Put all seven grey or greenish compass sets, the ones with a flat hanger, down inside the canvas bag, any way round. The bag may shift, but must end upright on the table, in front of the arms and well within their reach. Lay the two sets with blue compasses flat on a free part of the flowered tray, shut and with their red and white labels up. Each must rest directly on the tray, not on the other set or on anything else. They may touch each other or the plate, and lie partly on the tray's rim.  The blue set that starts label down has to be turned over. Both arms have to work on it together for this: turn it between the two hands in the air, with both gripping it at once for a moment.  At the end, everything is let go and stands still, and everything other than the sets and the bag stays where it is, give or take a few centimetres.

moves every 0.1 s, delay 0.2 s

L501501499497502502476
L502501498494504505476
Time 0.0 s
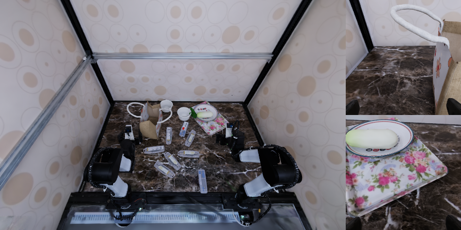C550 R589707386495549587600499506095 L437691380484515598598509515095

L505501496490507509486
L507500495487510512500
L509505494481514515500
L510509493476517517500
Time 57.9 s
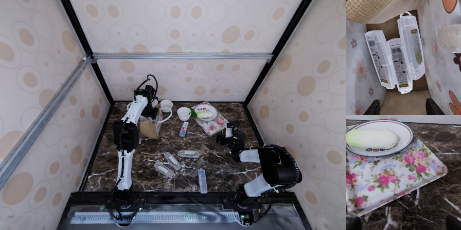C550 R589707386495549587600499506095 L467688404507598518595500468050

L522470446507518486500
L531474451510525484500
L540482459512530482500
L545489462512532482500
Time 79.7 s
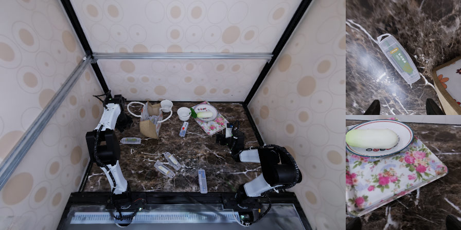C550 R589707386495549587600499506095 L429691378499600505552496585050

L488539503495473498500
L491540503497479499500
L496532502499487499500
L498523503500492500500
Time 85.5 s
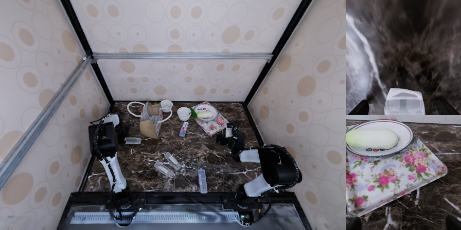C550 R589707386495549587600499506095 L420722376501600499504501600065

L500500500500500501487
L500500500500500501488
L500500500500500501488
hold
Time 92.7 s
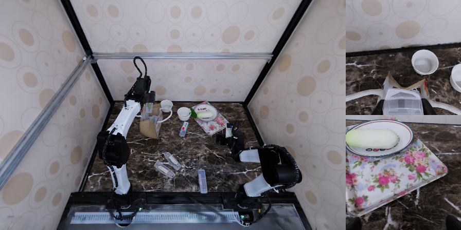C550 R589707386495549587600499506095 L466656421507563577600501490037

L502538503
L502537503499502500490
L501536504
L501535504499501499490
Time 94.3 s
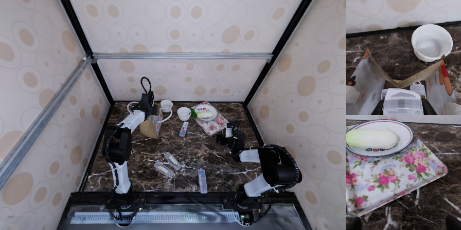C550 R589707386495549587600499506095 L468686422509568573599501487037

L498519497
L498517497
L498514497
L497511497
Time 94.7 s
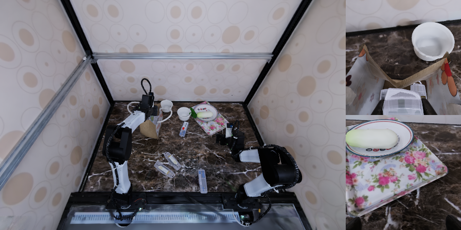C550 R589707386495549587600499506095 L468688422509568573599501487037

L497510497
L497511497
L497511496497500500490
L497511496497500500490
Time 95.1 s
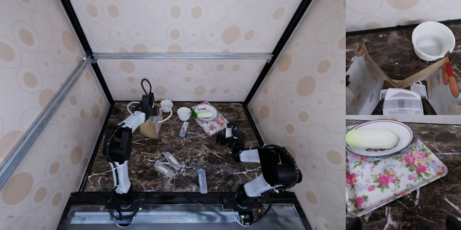C550 R589707386495549587600499506095 L468688422509568573599501487037

L497511496497500500490
L498511496497500500490
L498511496497500500490
L498510496
L498509497
L498509497
L499509497
L499509496
L499509496
L498509497
L498509497
L498509497
L498509497
L498509497
L499509497
L499508497
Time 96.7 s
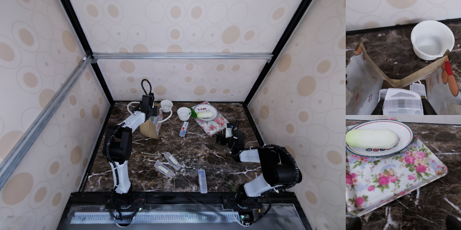C550 R589707386495549587600499506095 L468689422510568573599501486037

L499507497
L499507497
L499507497498500501514
L499507497498500501513
L499507497498500501510
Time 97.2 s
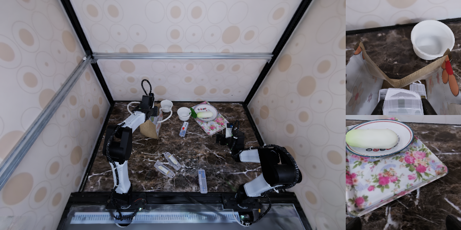C550 R589707386495549587600499506095 L468689422510568573599501486038

L499505498
L499504498
L499503498
L499502499
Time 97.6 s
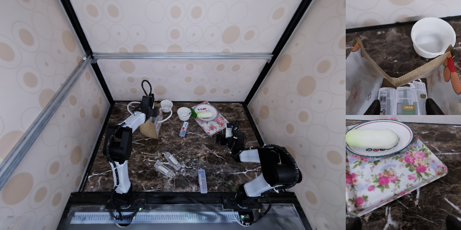C550 R589707386495549587600499506095 L468690421510569572599501486049

hold
L499494499
L499488499
L499473499501499500500
L499457499
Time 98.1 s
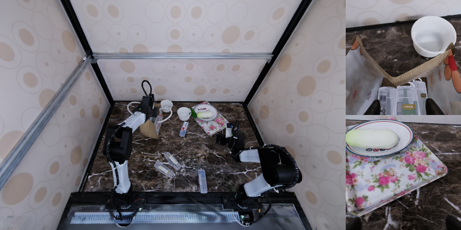C550 R589707386495549587600499506095 L468691421509569572599501486049

L499448489501496497500
L499447477499493494500
L500457452493488489500
L501464436488483484500
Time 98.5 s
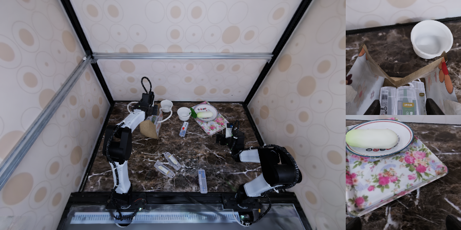C550 R589707386495549587600499506095 L468685421509570571599500487049

L505477423483480482500
L506491416479478482500
L508503416475476483500
L509510416473475484500
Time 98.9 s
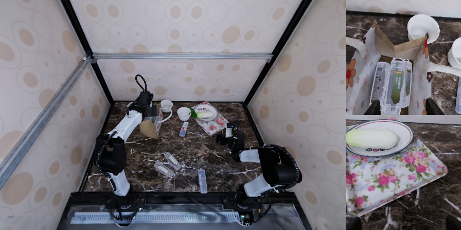C550 R589707386495549587600499506095 L469675404511575565599486500049

L513515419472475487500
L516519419471475489500
L521524424470475492500
L524529428469475495500
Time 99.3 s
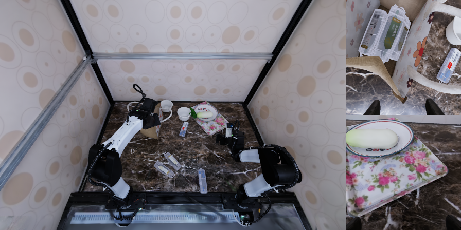C550 R589707386495549587600499506095 L475679382512587547594475524049

L527536436469476499500
L530544442469476503500
L528550453471478507500
L525548462476480508500
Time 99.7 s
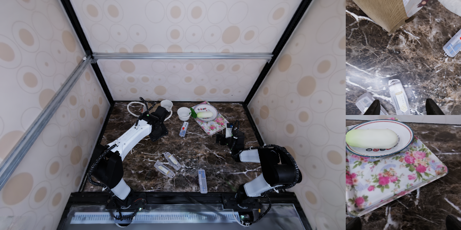C550 R589707386495549587600499506095 L488690361509597520585482549049

L514539475484484507500
L507532485491487505500
L501521491496491503500
L497516493497494502500
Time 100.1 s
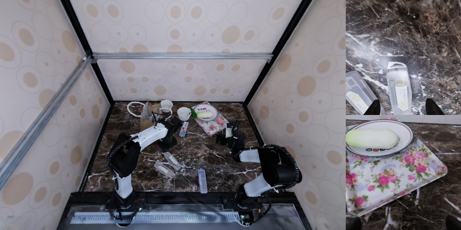C550 R589707386495549587600499506095 L496706353502600502580497560049

L496508493497496502500
L496503494498497502500
L495501493497498503500
L494501492497498504500
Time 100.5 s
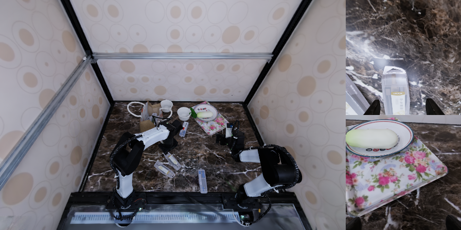C550 R589707386495549587600499506095 L497711353502600502577497564049

L493500491496498504500
L493500491497498504500
L493499491497498504500
L493499491497498504500
L493499491497499504500
L493499491497499504500
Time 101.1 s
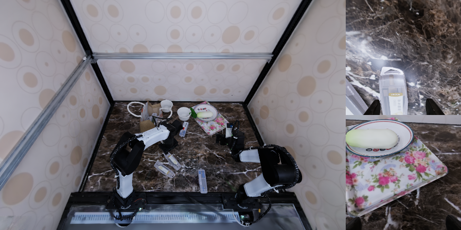C550 R589707386495549587600499506095 L497711353503600502576497565049

L493499491497499504500
L493499491497499504500
L493499491497499504500
L493499491497499504500
L492499491497499504500
L493499493497499503500
L494499496498499502500
L496499498
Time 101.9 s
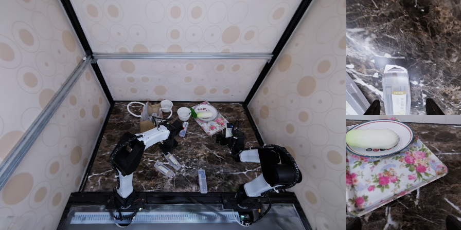C550 R589707386495549587600499506095 L496711352501600500576499565049

L496499499
L496499499
L497499499
L497499499
L497499499
L497499499
L497499499
L497499499
L498499500
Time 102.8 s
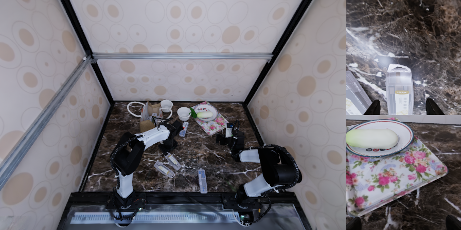C550 R589707386495549587600499506095 L496711351500600499576500565049

hold
hold
hold
L501502497501500500519
L503506494501500500519
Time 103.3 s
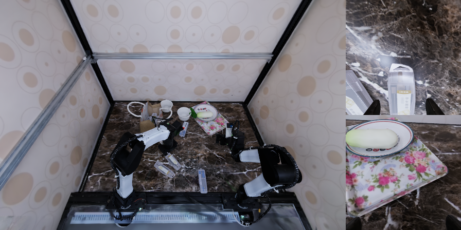C550 R589707386495549587600499506095 L496711351500600498576501565049

L504513492501501500511
L506515492
L507512497
L506512501503500499500
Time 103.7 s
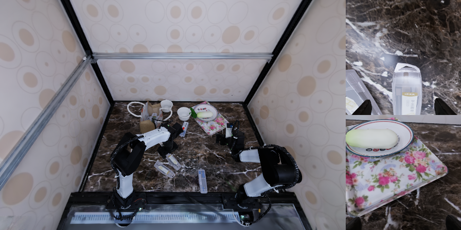C550 R589707386495549587600499506095 L495714348498600497576503565068

L506511504503500498500
L504513503
L503514503
L503513503
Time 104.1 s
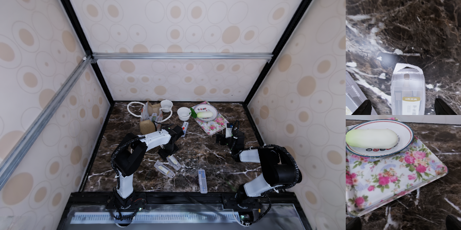C550 R589707386495549587600499506095 L496717347499600498576502565068

L503512503
L503512502
L502511502
L502508502
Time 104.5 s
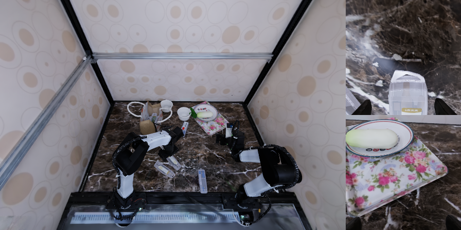C550 R589707386495549587600499506095 L496720347499600498576502565068

L503505502
L502504502
L502504501
L502504501
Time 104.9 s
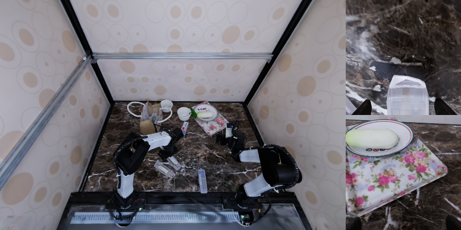C550 R589707386495549587600499506095 L496721347500600499576501565068

L501504501
L501504501
L501504500
L501504500
L501504500
L501503501
L501503501
L501503501
L501503500
L501503500
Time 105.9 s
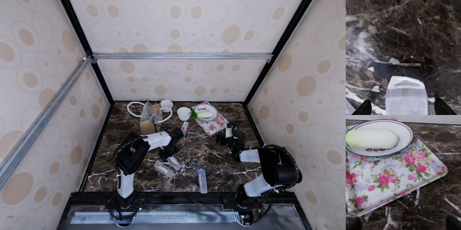C550 R589707386495549587600499506095 L497722347500600499576501565068

L501503500
L501502500
L501502500
L501502500
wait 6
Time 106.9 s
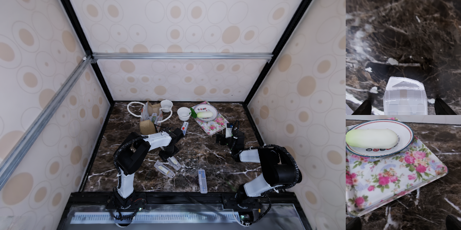C550 R589707386495549587600499506095 L497722347500600499576501565068

L499500500500500501460
L500500500500500500460
L500500500500500500474
L500500500500500500487
L500500500500500500487
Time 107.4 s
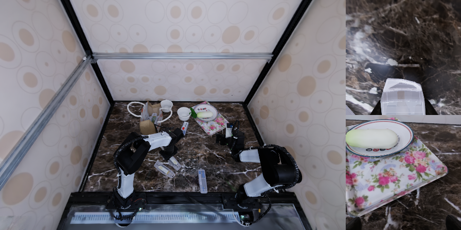C550 R589707386495549587600499506095 L497722348500600499576500565039

L500500500500500500487
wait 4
L500493500
L500485500
L498469504501502499490
L497454507503504498490
L493436522510510494490
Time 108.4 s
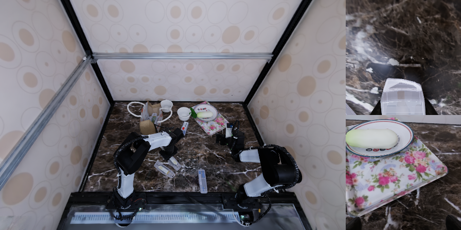C550 R589707386495549587600499506095 L497722347499600499576502565039

L487425532517516491490
L479420542522520491490
L476421547525523493490
L477424549528525496490
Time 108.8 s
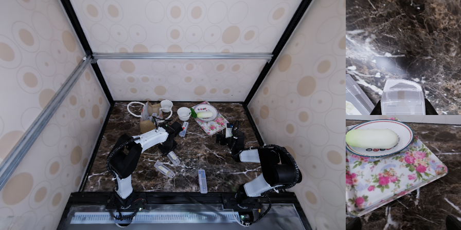C550 R589707386495549587600499506095 L495707353505600507581492558039

L478426551529527499490
L478426553531526503490
L478424557533526505490
L477424560535525508490
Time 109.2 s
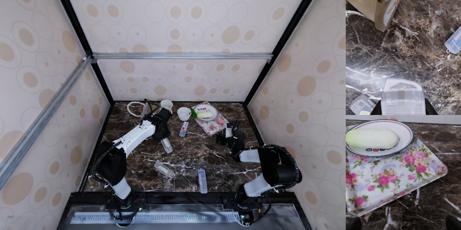C550 R589707386495549587600499506095 L487688367512595527590478538039

L476424563536523510490
L476425568536521512490
L476427572536519514490
L476439577533516516490
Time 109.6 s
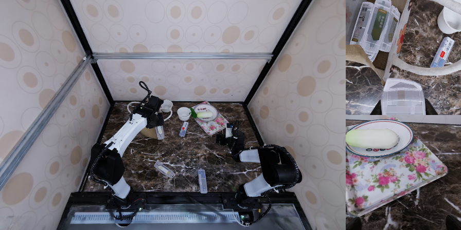C550 R589707386495549587600499506095 L480672383513587548597478512039

L475451579530514517490
L478465572525510514490
L481470565521507511490
L487472549518505507490
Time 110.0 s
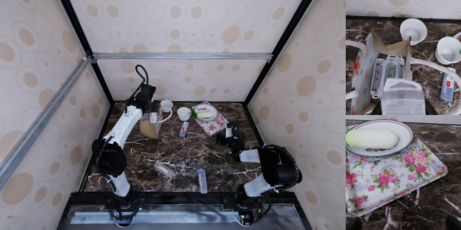C550 R589707386495549587600499506095 L472661404510575566599491495039

L492471538516503504490
L495470524514502502490
L497468518513502500490
L497469515512501499490
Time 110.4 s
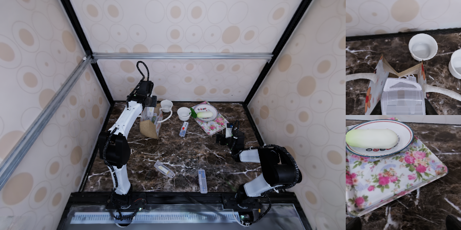C550 R589707386495549587600499506095 L468662416507571570600500490039

L497470513511501499490
L497471513511501499490
L497471513511501499490
L497472513511501499490
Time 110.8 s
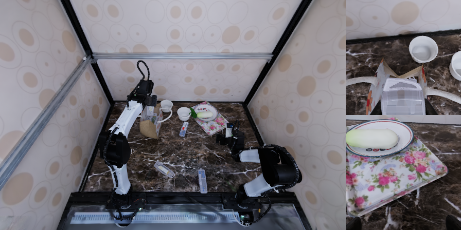C550 R589707386495549587600499506095 L468661417507570571599501490039

L497472513511501499490
L497472513510501499490
L497472512510500498490
L497472512510500498490
L496474511510500498490
L496474511510500498490
